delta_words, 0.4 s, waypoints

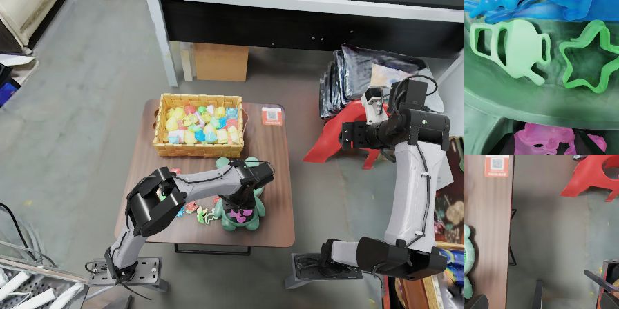R 353 619 410, -1 88 48, 100 1 1, 92. L 37 908 313, -1 100 -1, 99 1 16, 50. Camera 933, 2 87 50, 100 -2 0

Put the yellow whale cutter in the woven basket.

R right 0 open 1 L left 51 up 64 near 7 ccw 5 close 1
